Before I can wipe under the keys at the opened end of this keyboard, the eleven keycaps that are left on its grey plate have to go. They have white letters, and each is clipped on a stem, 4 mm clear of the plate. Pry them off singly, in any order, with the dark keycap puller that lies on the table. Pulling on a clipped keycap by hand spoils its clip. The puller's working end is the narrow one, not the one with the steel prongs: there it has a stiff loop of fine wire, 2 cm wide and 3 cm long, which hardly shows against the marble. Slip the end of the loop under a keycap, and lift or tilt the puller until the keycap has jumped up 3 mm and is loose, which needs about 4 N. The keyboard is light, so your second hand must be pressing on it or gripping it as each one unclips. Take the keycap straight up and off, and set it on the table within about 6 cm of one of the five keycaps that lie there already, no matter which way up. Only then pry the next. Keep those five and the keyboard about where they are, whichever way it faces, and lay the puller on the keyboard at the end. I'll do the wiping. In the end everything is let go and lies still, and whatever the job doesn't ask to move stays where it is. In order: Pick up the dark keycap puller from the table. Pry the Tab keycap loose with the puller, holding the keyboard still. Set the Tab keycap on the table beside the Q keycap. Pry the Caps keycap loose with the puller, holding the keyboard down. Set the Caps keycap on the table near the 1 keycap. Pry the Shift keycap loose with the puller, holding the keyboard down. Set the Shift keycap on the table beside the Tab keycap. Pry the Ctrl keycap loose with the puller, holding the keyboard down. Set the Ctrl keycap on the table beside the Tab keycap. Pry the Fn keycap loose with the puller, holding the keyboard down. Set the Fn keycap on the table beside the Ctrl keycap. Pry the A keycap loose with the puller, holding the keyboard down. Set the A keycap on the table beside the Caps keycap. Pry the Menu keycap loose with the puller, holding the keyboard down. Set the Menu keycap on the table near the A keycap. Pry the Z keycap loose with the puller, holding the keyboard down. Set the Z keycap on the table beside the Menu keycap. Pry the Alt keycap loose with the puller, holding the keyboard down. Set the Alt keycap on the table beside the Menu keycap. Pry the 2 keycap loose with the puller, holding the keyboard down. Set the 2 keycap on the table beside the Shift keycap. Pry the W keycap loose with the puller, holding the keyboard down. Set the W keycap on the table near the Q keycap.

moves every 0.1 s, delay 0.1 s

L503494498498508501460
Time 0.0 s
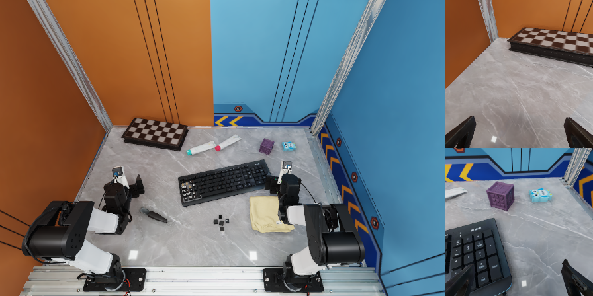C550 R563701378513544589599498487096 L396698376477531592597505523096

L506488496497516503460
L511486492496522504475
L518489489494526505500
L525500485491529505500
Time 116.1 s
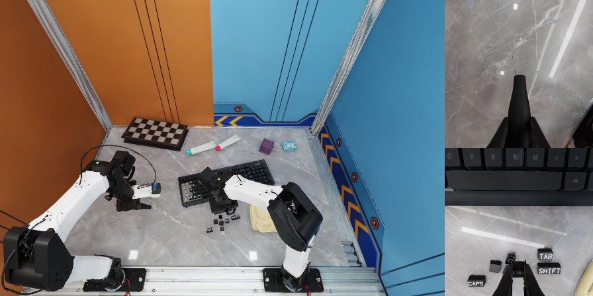C550 R500711343499599515597497526014 L421691339511599503524500403023

R507510500
R505507500
R504507500
R503508501
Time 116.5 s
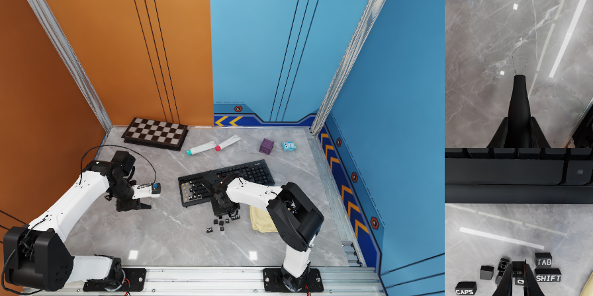C550 R501714343499599515596497526014 L421691339511599503524500403023

R503509501
R503508500
R503507500
R503506499
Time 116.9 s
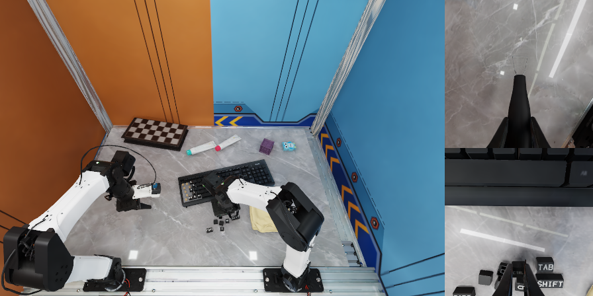C550 R501715343497599516596498526014 L421691339511599503524500403023

R504506498
R505506498
R505506497
R504504498
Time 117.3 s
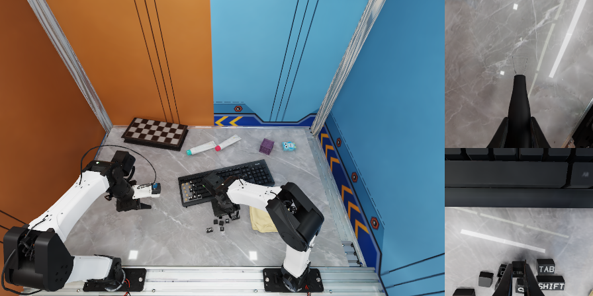C550 R501716343497599516597498526014 L421691339511599503524500403023

R502502499
hold
hold
hold
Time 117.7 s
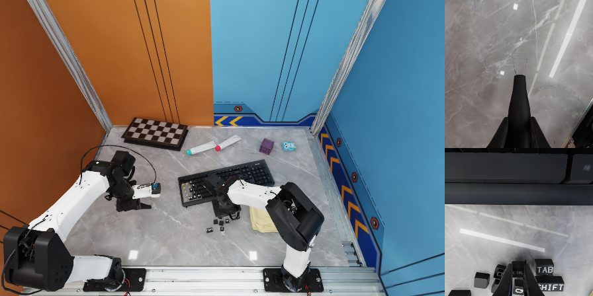C550 R502716343498599516597498526014 L421691339511599503524500403023

hold
hold
R500498501500500500514
R499497501501500500512
R497482503504500503507
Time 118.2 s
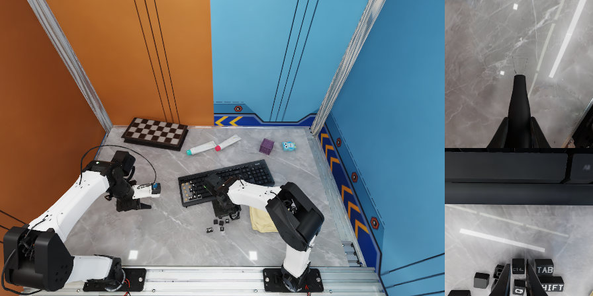C550 R502716343498599516597498526026 L421691339511599503524500403023

R494467506508500507500
R492454509511500510500
R494462507510500508500
R495466512504500503500
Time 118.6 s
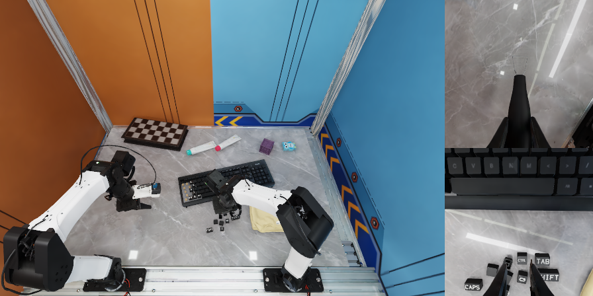C550 R500706345488596525596505526026 L421691339511599503524500403023

R496469517
R495468521498500497500
R494478529497500496500
R495493531494499494500
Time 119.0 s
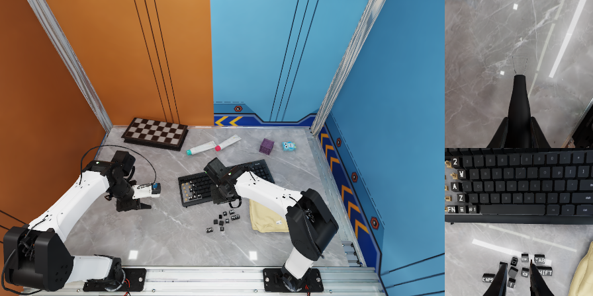C550 R497695352487595528597506525026 L421691339511599503524500403023

R496503535492499492500
R498505524493499494500
R496508523494498495500
R495511524494498495500
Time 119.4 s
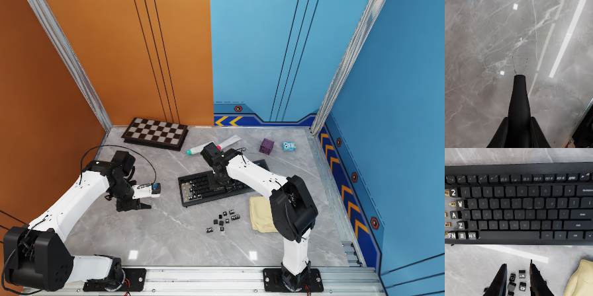C550 R496696363492597522597502525026 L421691339511599503524500403023

R491516534494499494500
R494514526495499495500
R497522519495499496500
R499527515495499496500
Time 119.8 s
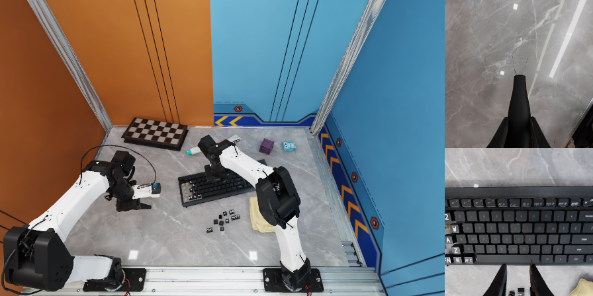C550 R494701373496598519597499525026 L421691339511599503524500403023

R497525515497499497500
R497523511 L513499508
R497517505 L525499516
R496510504 L527498518
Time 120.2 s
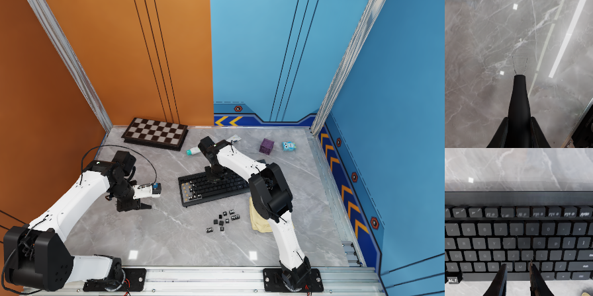C550 R494708376499599515597497525026 L424692339511599501522499403023

R497511503 L530497524
R498514501 L532497527502497500490
R499515500 L534497529502497500490
R499515500 L535502528503497500490
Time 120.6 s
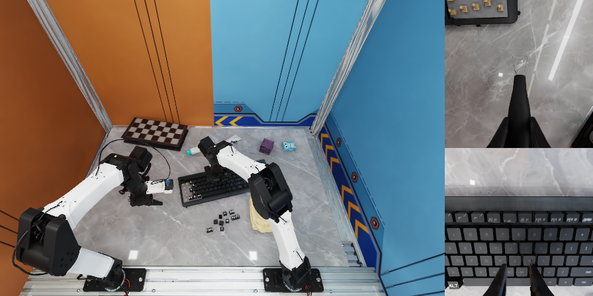C550 R493709377497598517597498525026 L434692345511599500521498402023

R499516500 L530504525503497500490
R500516499 L527504523503497501490
R500516499 L523503522503497501490
R500514499 L516501519503498501490
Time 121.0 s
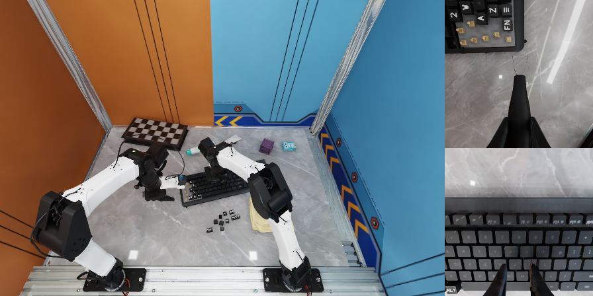C550 R493710377497598517597498526026 L444694350512599500522497403023

R499514499 L510505515503498501490
R500514499 L507507512503498501490
R500515498 L506509511503499501490
R500515498 L506510509
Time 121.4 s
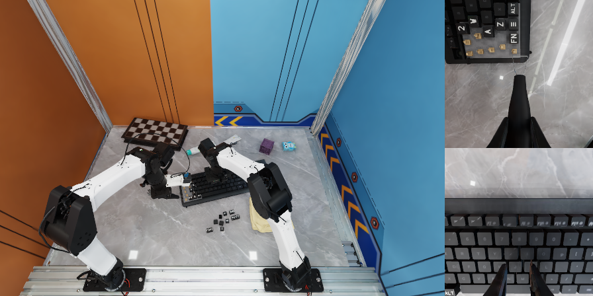C550 R493711377497598518597498526026 L446695352512599501524499403023

R500515498 L504511507
R500514499 L503513506
R500514499 L503514505
R500513499 L502512505
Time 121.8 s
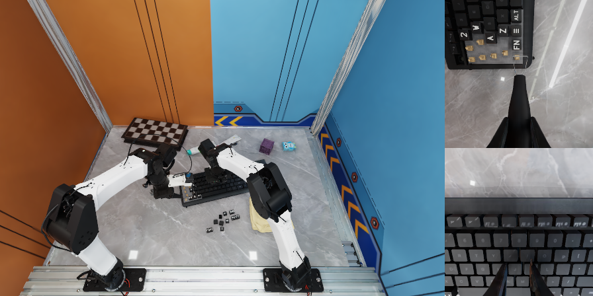C550 R493712377497598518597498526026 L448698353512599502524499403023

R500513498 L501509505
R500512498 L500506504
R500512498 L500506504
R500512498 L499506503
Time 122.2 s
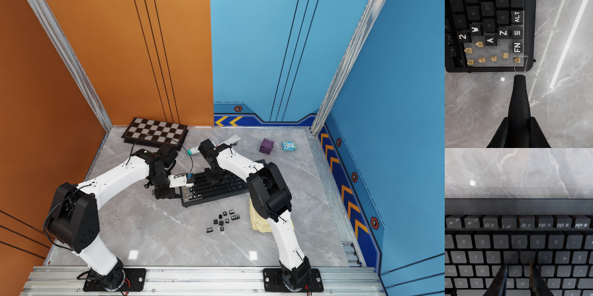C550 R493712377497598517597498526026 L448698354513599503524500403023

R500510498 L499506503
R500508498 L499505502
R500508498 L499503501
R500508498
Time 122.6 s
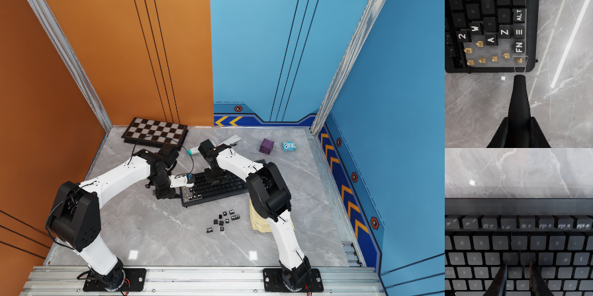C550 R493713377497598517597498526026 L448700354511599503524500403023

R500508498
R500508498
R500508498
R500509498
R500509498
R500508498
R500509498
R500509499 L501502500
R500508500 L502504500499500500490
R500508500 L502505501
R500508500 L502507501498500501490
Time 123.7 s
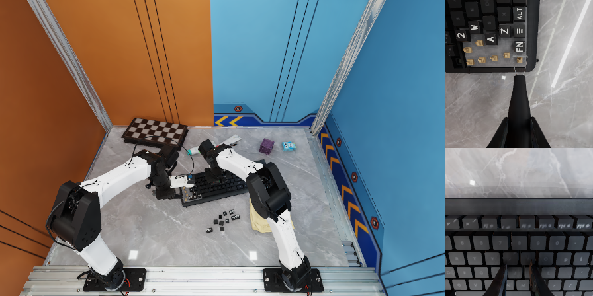C550 R493713377497598517597498526026 L448701354510599502524500403023

R500508500 L501507501
R500508500 L501506501
R500508500 L501505502499500500490
R500508500 L501505502
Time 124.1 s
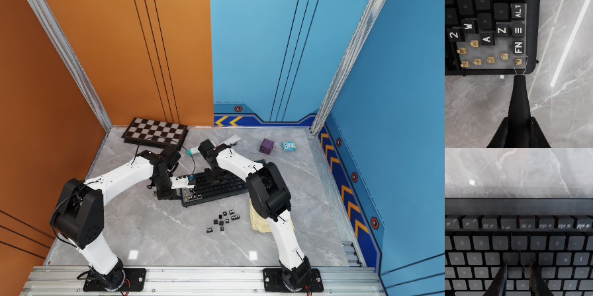C550 R493713377498599517597498526026 L448703354510600501524499403023

R500508500 L502504502
R500508500 L503502502
R500508500 L504501502501501499490
R500508499 L506501503
R500508500 L506500503
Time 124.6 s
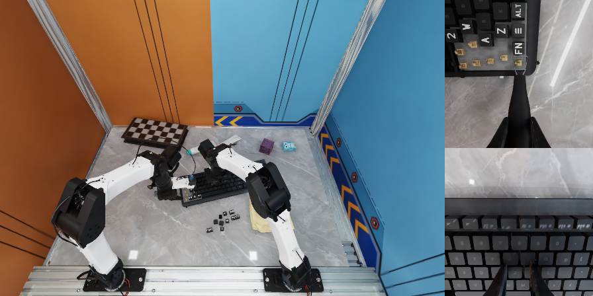C550 R493713377498599517597498526026 L449704354509600501523499403023

R500508500 L505500502501501499490
R500508500 L504500505495501498490
R500508500 L503501508489501496490
R500508500 L502501510483501494490
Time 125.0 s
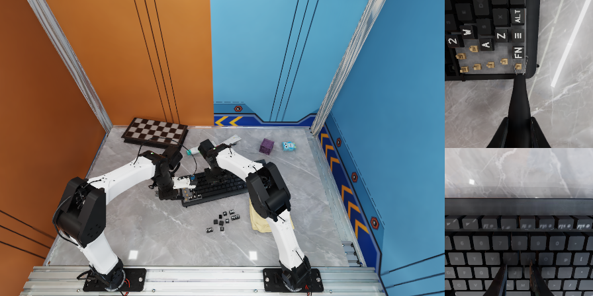C550 R493713377498599517597498526026 L450703355509600498523496403023

R500508500 L501502509479501493490
R500508500 L501503509478502492490
R500508500 L501503509478502492490
R500508500 L495502504485502493490
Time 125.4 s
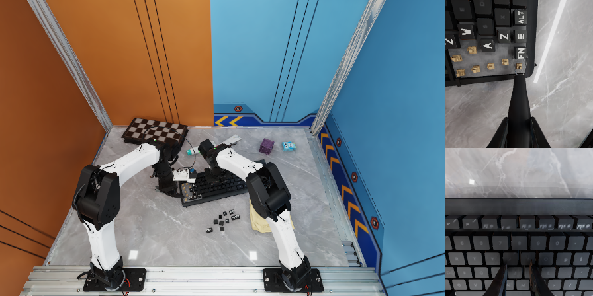C550 R493713377498599517597498526026 L449703358515596475523472407023

R500508500 L489501499492502495490
R500508500 L488498497497502497490
R500508500 L488495496498502498490
R500508500 L492484497
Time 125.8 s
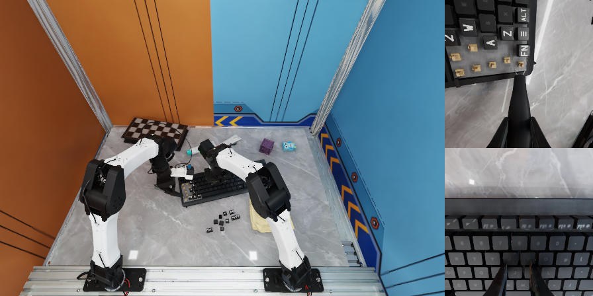C550 R493713377498599517597498526026 L447704359519594470522466408023

R500508500 L496474496
R499493502502500502500 L491469489503501501490
R497478504505500504500 L484467483507501501490
R496464506508500506500 L476468474510501502490
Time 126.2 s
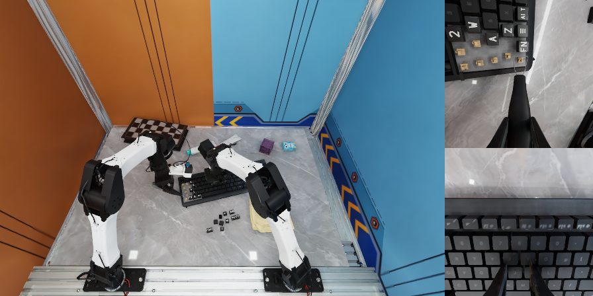C550 R493713377498599517597498526026 L445700357518594471522467408023

R495461506509500506500 L479472480510501502490
R487458500508500506500 L477480480513500502490
R479457493506500504500 L474489477514500503490
R473457487505500503500 L469493470515500503490
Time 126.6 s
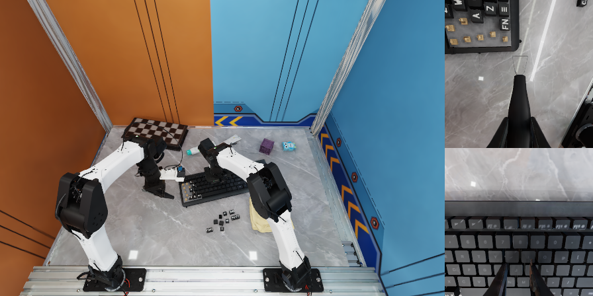C550 R492710377496598518597499526026 L439694348515597480523477406023

R475460487504501503500 L475490482515500502490
R473470481502502502500 L478491486516501502490
R473479477500503500500 L478496485515501502490
R470483476500504499500 L476499479514501503490
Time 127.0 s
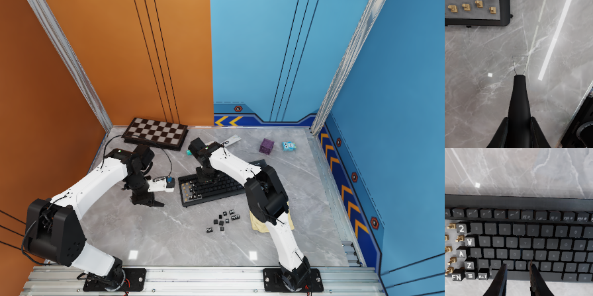C550 R483704373494598520596500528026 L431693340513599493525490404023

R465491473499503499500 L482495488511501502490
R469497472498504498500 L491494499508502501490
R475498476499504498500 L497496505505502500490
R482495483500505499500 L498498504503502500490
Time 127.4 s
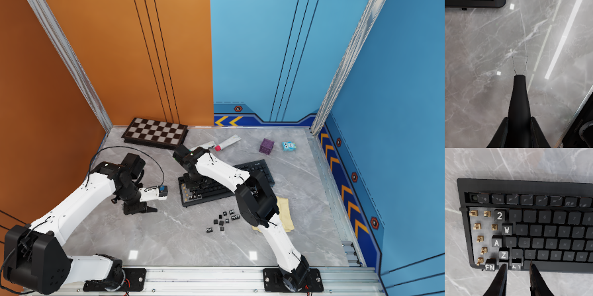C550 R471706364496599517596499529026 L427692336511599501525498403023

R487494488501504499500 L498498502
R490495492501504500500 L498498501
R492496494501504500500 L498498501
R493496494501503500500 L499498500
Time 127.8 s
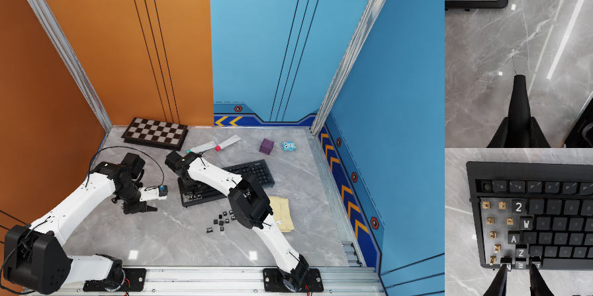C550 R468709361498599515596498527026 L427692337511599502524499403023

R492494495502503500500 L499498500
R492492495502502501500
R492492496502502501500
R492494496
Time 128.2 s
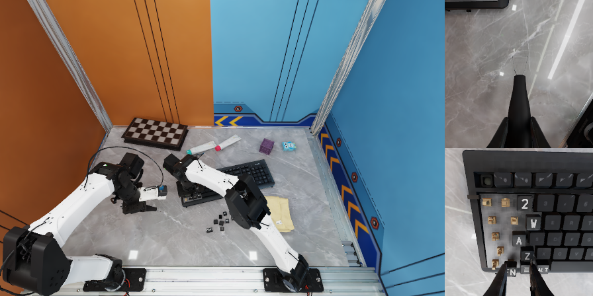C550 R466711360499599514596497527026 L427691337511599503524500403023

R492494496
R493494496
R494494496
R495494496
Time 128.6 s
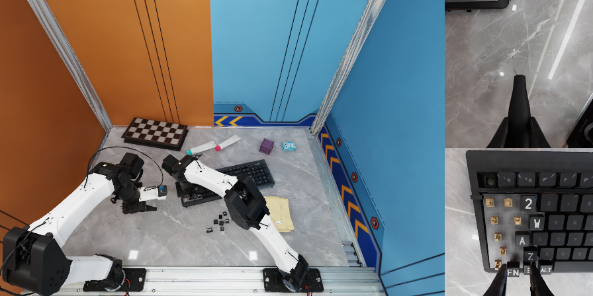C550 R466711360499599515596497526026 L427691337511599503524500403023

R495494496
R495494496
R495494496
R495494497
R497493499
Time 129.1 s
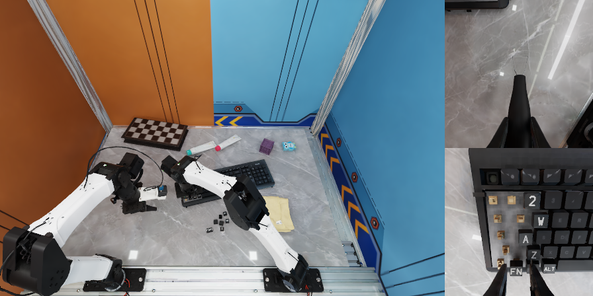C550 R464711358499599515596497526026 L427691337511599503524500403023

R500493502
R501493503
R501494503
R501494503
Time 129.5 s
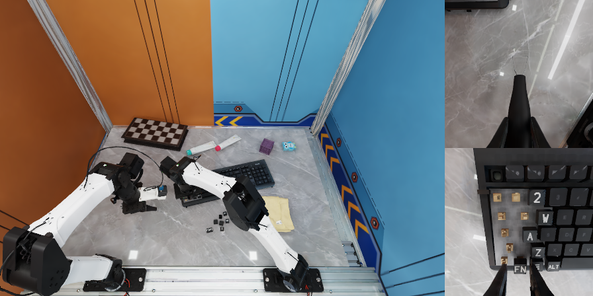C550 R464711358499599515597497526026 L427691337511599503524500403023

R501495502
R502496501
R501496501
R501497500
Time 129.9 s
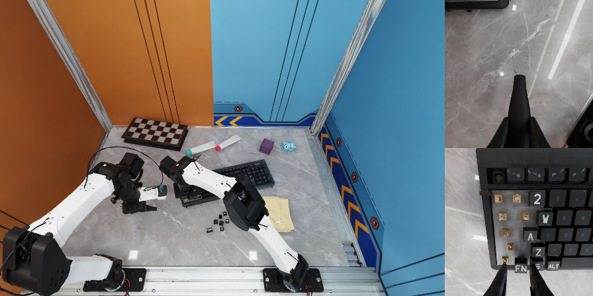C550 R464711358499599515597497526026 L427691337511599503524500403023

R500497500
R500497500
R500497500
R500497500
R500497500
R500497500
R500497500
R500497500
R500498500
hold
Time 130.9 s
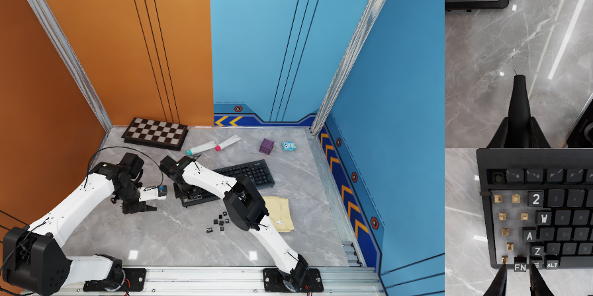C550 R464710358499599516597497525026 L427691337511599503524500403023

hold
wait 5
R502503500
R503504500499500499500
R502506500
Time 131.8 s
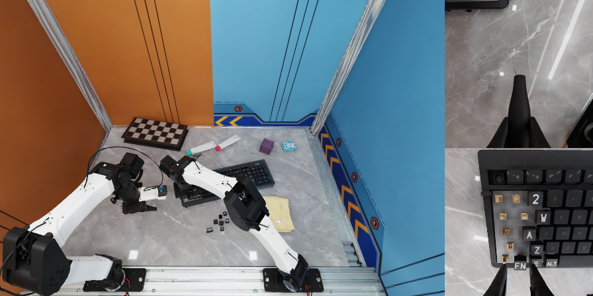C550 R464710358499599515597497525026 L427691337511599503524500403023

R500506500
R500508500499500499500
R500509500
R500509501
R500509501
R500509501
R500509501
R500509501
R500508501
R500508500
R500508500
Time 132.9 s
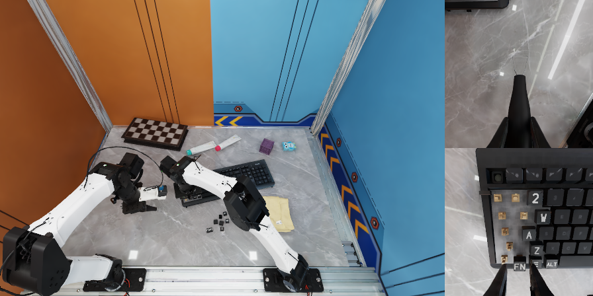C550 R464710358499599516597497525026 L426691337511599503524500403023

R501508500
R501507500
R501504500
hold
hold
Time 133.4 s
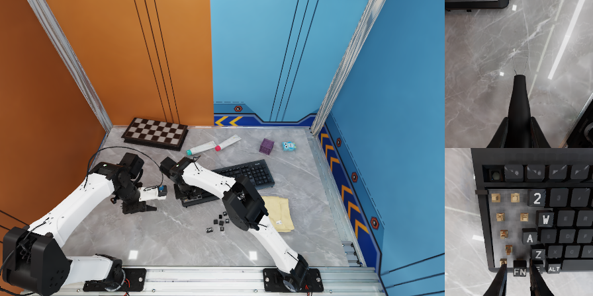C550 R464712358500599515597497526026 L426691337511599503524500403023

hold
R500499500500500500495
R500497500500500500495
R500497500500500500494
R499496499500500500494
R499493500501500501494
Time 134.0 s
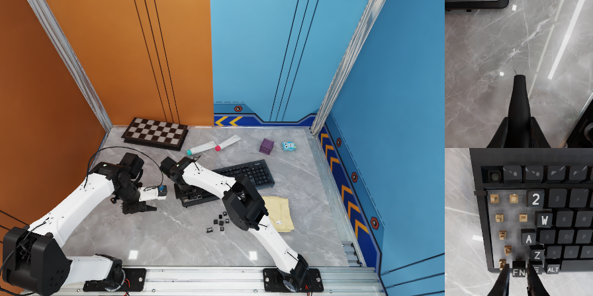C550 R464712358500599515597497525018 L426691337511599503524500403023

R499490500501500501494
R498484500502500502494
R497477500503500504495
R497470500503500505495
